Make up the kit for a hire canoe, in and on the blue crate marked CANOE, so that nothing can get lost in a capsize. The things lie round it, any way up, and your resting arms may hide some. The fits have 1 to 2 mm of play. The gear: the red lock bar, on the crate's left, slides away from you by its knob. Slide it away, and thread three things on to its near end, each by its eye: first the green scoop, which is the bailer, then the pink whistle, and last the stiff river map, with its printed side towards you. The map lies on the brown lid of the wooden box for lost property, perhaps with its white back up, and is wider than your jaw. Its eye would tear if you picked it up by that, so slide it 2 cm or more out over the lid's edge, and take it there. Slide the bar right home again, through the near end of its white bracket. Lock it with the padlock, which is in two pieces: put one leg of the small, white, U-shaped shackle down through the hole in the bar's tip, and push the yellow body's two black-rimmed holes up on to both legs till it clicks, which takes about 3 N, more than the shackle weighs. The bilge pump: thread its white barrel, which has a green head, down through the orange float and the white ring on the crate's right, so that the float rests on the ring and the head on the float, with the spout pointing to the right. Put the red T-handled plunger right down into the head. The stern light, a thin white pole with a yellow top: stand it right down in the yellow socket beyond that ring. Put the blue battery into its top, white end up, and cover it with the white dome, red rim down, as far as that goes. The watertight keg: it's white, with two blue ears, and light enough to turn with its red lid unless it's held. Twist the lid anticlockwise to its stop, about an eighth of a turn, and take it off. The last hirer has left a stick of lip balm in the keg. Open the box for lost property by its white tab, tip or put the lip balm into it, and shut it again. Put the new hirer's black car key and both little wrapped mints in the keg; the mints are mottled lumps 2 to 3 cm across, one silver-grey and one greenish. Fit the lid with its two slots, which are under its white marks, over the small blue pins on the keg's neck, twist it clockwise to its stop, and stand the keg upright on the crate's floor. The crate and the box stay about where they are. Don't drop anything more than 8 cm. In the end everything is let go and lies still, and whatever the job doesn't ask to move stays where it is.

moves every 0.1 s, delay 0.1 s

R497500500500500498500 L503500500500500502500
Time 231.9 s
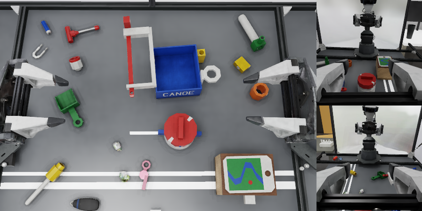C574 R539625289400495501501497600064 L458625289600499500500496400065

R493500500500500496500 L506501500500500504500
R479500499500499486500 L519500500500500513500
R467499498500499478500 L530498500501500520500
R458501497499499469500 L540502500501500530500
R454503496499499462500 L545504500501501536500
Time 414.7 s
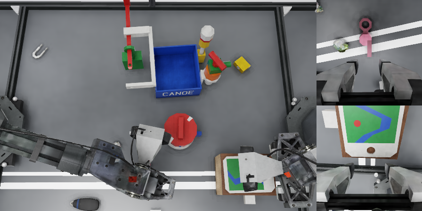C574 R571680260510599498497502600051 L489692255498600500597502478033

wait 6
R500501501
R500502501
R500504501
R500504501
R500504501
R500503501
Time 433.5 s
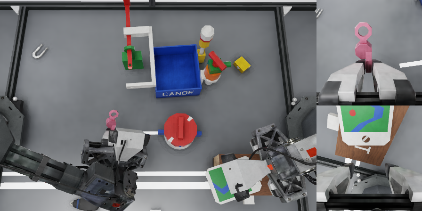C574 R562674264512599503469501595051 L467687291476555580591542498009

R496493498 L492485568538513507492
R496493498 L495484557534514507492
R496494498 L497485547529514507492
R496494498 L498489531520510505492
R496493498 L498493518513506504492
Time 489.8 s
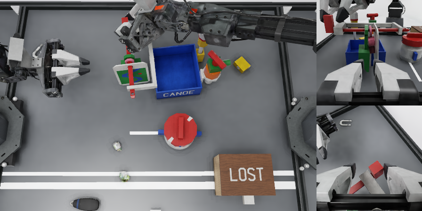C574 R475663351429563532548509587046 L454675328600499506506499400014

R501499502 L490500495
R501499502 L492500495
R501499501 L492500496
L492500496
L494501496
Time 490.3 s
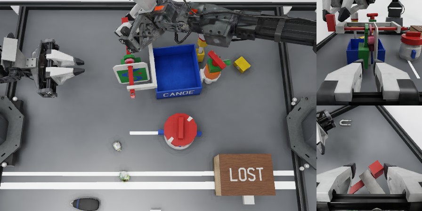C574 R475663351429563532548509587046 L450675328600499506506499400014

R501499502 L497501495
R501499501 L499501495
R501498502 L499500495
R501498502 L499500495
R501498502 L499500495
R501498502 L499500495
R501498502 L499500495
R501498502 L499500495
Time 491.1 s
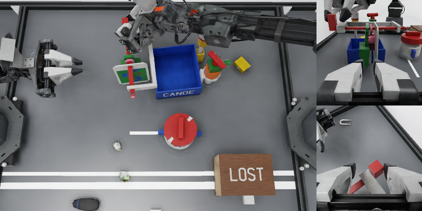C574 R476664351429563532548509587046 L449675328600499506506499400014

R501498502 L499500497
R501498502
R500497502
R500497502
R500497502
R500497502
R500497502
R501498502
R500499502
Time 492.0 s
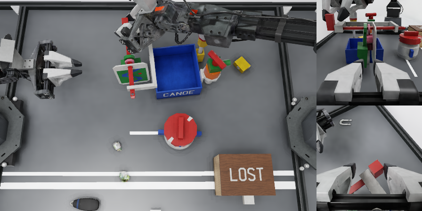C574 R476663351429563532548509587046 L449675327600499506506499400014

R501501502
R501501502
hold
R501501502
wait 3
R500501502 L504501498
R500500503 L507502496501501501500
R502497504 L520505487502501504518
R504494505 L531508478502502507518
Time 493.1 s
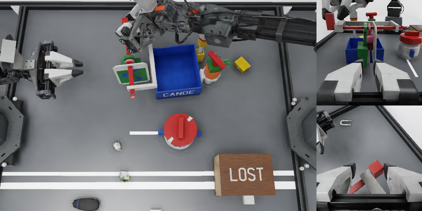C574 R476663351429563532548510587046 L451676327600500507507499400018

R508485503 L541510463503503508510
R511478500 L544509456504502508500
R515469495500500499491 L542509449503502509500
R518467489499500497491 L539509447502502509500
R518463479499498496495 L540512451500502511500
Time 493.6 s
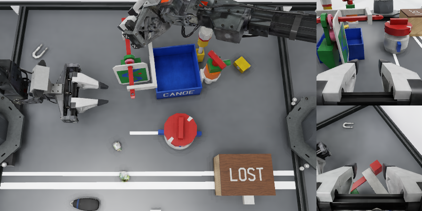C574 R479654350429563531547509588040 L468682308599515502501503400032

R516461471498497495500 L544516455498502512500
R511471459497496493500 L546515464497502510500
R508481453496495491500 L546514470496502509500
R505502445496494488500 L539511482497501506500
R503517441495493486500 L532507488498500502500
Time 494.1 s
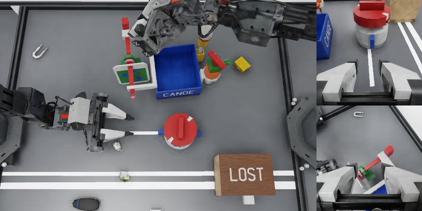C574 R486642334435572525544509589038 L484692290594534497496501400032

R505527437496493484500 L523501494
R507532436497493483500 L516497497
R512536437498493482500 L511495498
R517540437499494480500 L509494498
R524542439501494478500 L508493497
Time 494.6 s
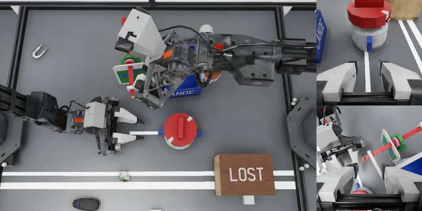C574 R490650306450585514536505593038 L490695289593536497496501400032

R528541440502494477500 L508493497
R534540443505495477500 L507493497
R538537445507495477500 L507493498
R543535449510495478500 L507493498
R546532451511495478500 L507493498
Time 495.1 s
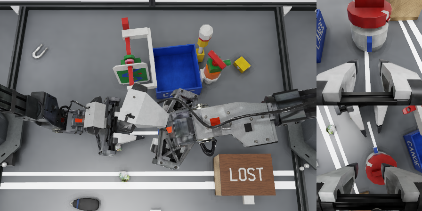C574 R503662279476596515527492596038 L490695289593536497496501400032

R551528455515495479500 L507493498
R555525459518495479500 L507493498
R558521462521495480500 L507493498
R560518466524495482500 L507493498
R556519466530495485500 L506494498
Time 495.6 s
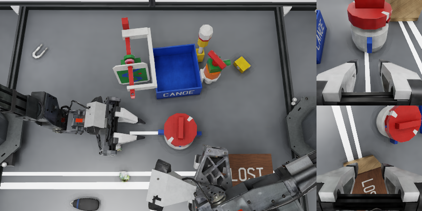C574 R526669258500594535514465593038 L491694289593536497497500400032

R552521465534495488500 L504495498
R546524463537494493500 L502496499
R539524461539493497500 L502496499
R532522471534493501500 L502496500
R525520482529494503500 L502496499
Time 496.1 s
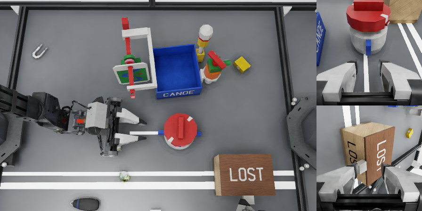C574 R548677239504566575499425566038 L491694289593535497496500400032

R514516498519497503500 L502496500
R505514509512500502500 L502496499
R500509513507501501500 L502496500
R500508512506501500500 L502496499
R499506510505501500500 L502496500
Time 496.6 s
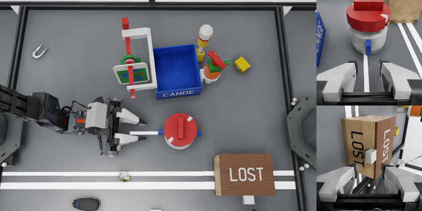C574 R553682237498551586498414551038 L491694289593535497496500400032

R499505508505502501500 L502496499
R499504508504502501500 L502496500
R499504507504502500500 L502496500
R499503507504501500500 L502496500
R498503507504501500500 L502496500
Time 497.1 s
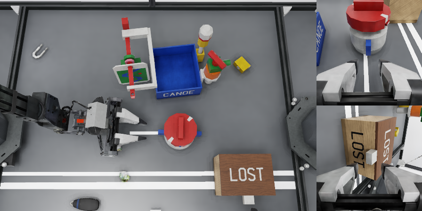C574 R553683237498551586499414551038 L491694289594535497496500400032

R499503507504501500500 L502496500
R499503507504502500500 L502496500
R499502507504502500500 L502496500
R499502507504502500500 L501497500
R499502507504502500500 L501497500
R499502507504502500500 L501497500
R499502507504502500500 L501497500
R499503506504501500500
R499502504503501500500
R500502503
R500501502
hold
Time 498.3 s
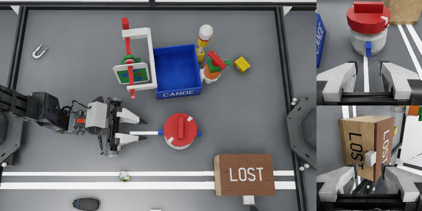C574 R553683238499549587499413549038 L492693289594535497496500400032

hold
R500502502
R500502504
R500505508
R499507512
R500507515501499501500
R499506515
R500503512
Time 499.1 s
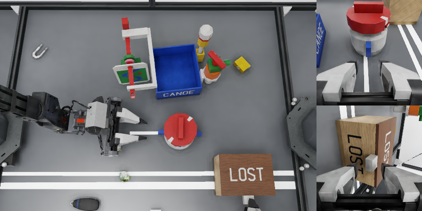C574 R554686243499546589499411546038 L492693289594535497496500400032

R499500508
R499494504496500501491
R499489502494500501491
R499485502491500501495
R500483503489500500500
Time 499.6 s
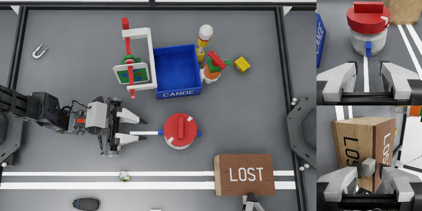C574 R553686246499549587500413549030 L492693289594535497496500400032

R500480506487500500500
R499478509486500500500
R499476513484501500500
R499474515482501500500
R499473517480500500500
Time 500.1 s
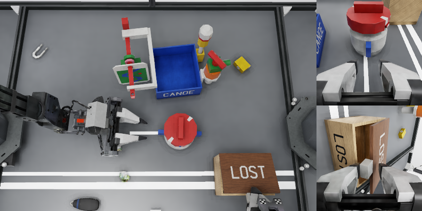C574 R554677249499566575499425566029 L492693289594535497496500400032

R499474518480500500500
R499476520479500501500
R499478522479500501500
R499482523479500500500
R499485525480500500500
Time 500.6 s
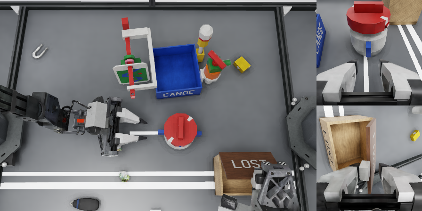C574 R553667259499585552500448585029 L492693289594535497496500400032

R499489526480500500500
R499492527480500500500
R499495525480500500500
R499498524481500501500
R499501520484500501500
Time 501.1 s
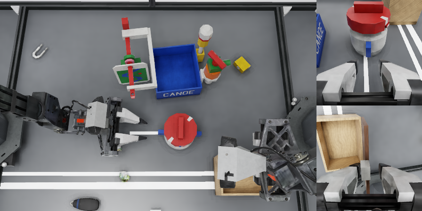C574 R554662271500597524500476597029 L492693289594535497496500400032

R498503517486500500500
R498504513488499500500
R498504510490499500500
R498502505494499501500
R498501501496499501500
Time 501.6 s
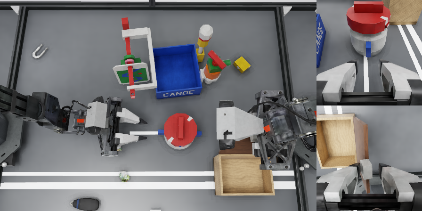C574 R554663280500600507501493600029 L492693289594535497496500400032

R497493497
R497486497
R496477496
R494472496
R494477496
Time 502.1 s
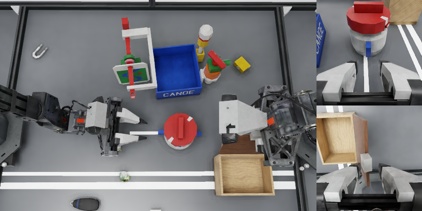C574 R555658280501600505502495600029 L492693289594535497496500400032

R494483495
R494490495
R494494495
R494496496
R494496496
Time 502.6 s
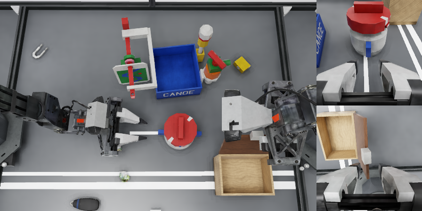C574 R555653280501600505502495600029 L492693289594535497496500400032

R495498497
R496499497
R496499497
R496499497
R496499497
R496499497
R496499497
R496499497
R498501498
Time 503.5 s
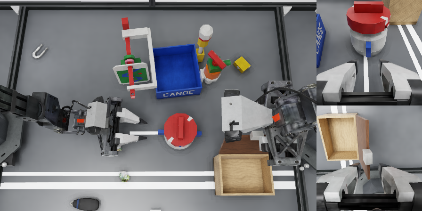C574 R554653279500600504501496600029 L492693289594535497496500400032

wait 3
L501501500
L503501499
L506501500
L507504500
L507506499
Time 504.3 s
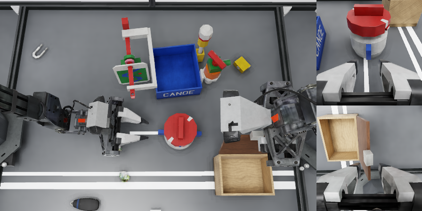C574 R553653279499600504501496600029 L493692289594533497496500400032

L507508498
L507509499
L506509498
L506510498
L506510499
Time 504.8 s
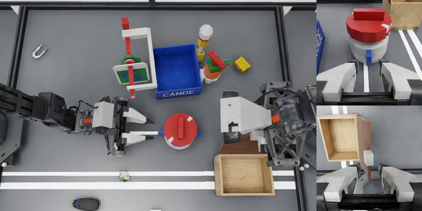C574 R553653279499600504501496600029 L497692289594533497496500400032

L506510498499501502500
L506510498
L507510499
L505510499
L506510500
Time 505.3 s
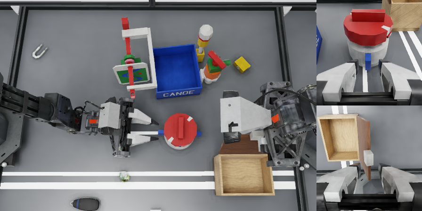C574 R553653279499600504500496600029 L500693288594533496496499400032

L507510500
L505510500
L503510499
L503509499
L501509499
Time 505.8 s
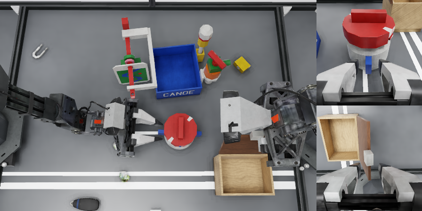C574 R553653279499600504500496600029 L502694288594533496496499400032

L500507499
L499507499500500501468
L499507499500500501468
L500507499500500501482
L499507499500500501491
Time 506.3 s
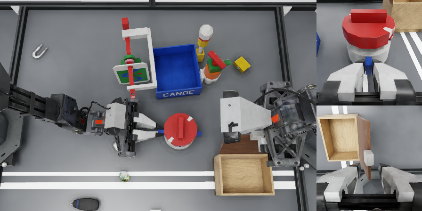C574 R553653279499600504500496600029 L503695288594533496496499400010

L499507499500500502491
L499507499500500502491
L499507499
L500500500500500500491
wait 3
R498498500500498500500
R496496501500496499500
R487490501500486500506
R478484501500478500506
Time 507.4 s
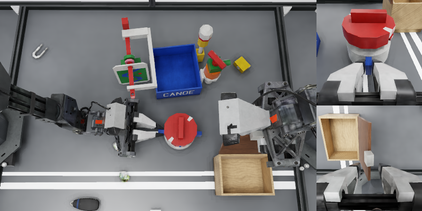C574 R552652279500600504495496600030 L503695288594533496496499400010

R469485503499469500500
R463489506499464500500
R459502509499461500500
R458513510499460499500
R457522512499459500500
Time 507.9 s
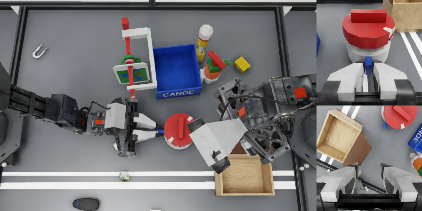C574 R537649279499600502441498581035 L503695288594533496496499400010

R457526514499459500500
R459529515499459500500
R460530516499460500500
R467530515499467501500
R474530514500474501500
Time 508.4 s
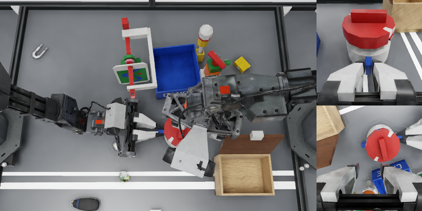C574 R519663284501600500403501524035 L503695288594533496496499400010

R484525510500485501500
R492520506499493501500
R497511505
R501507504
R504503504
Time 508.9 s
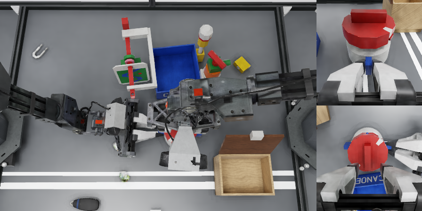C574 R513673286499600500400499504035 L503695288594533496496499400010

R505501503
R505500503
R505500503
R504500503
R503499503
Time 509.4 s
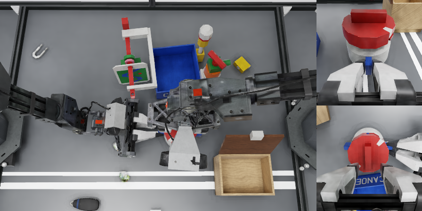C574 R513674286500600499400500504035 L503695288594533496496499400010

R502498502
R502498501
R502498501
R502498501
R501497501
R501497501
R501497501
R501497501
R501497501
R501497501
R501497501
R501497501
R501497501
R501497501
R501497501
R501497501
R501497501
R501497501
R501497501
R501499501
R501500501
R501503501
R501505501
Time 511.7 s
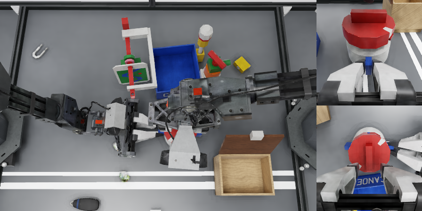C574 R513674287500600499400500505035 L503695288594533496496499400010

R501506501
R501508501
R501509501
R501509501
R502508501
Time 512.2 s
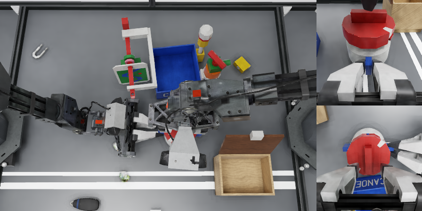C574 R513677287500600499400500505035 L503695288594533496496499400010

R502508501
R502508501
R501508501
R501509501
R502508501
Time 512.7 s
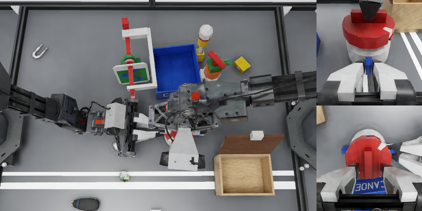C574 R513680287500600499400500505035 L503695288594533496496499400010

R502507501
R502505501
R502504501
R501502501
R502501501500500500465
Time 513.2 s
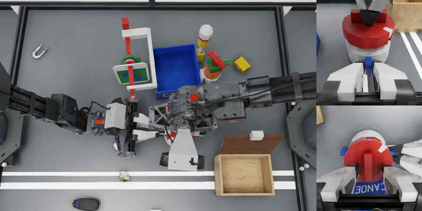C574 R513682287500600499400500505035 L503695288594533496496499400010

R502501501500500500465
R502501501500500500479
R500500501500500500488
R500500501500500500488
R500500500500500500488
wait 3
R500500501500497500490
R500500500500494500490
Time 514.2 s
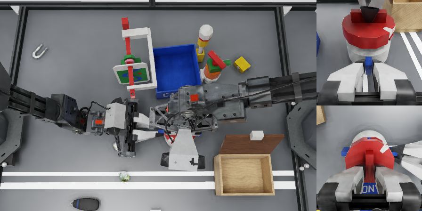C574 R514683287500600499400500504012 L503695288594533496496499400010

R500501500500487500490
R500501500500481500490
R500501500501478500490
R500501501501477500490
R500500501501477500490
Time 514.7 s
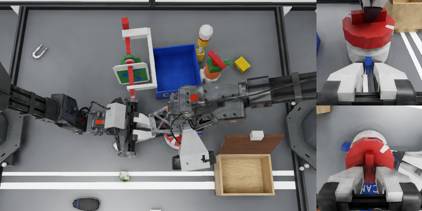C574 R514683287501600499402500479012 L503695288594533496496499400010

R500501502501477500490
R500501501501478500490
R500501501501480500490
R500501501501484500490
R500501501500487500490
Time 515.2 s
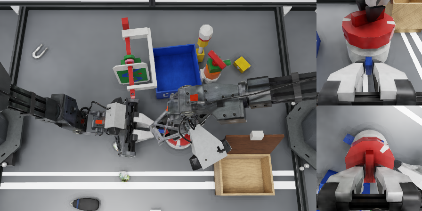C574 R514683287501600499415500447012 L503695288594533496496499400010

R500501501501489500490
R500501501501490500490
R500501500501490500490
R500501500500490500490
R500500500500500500490
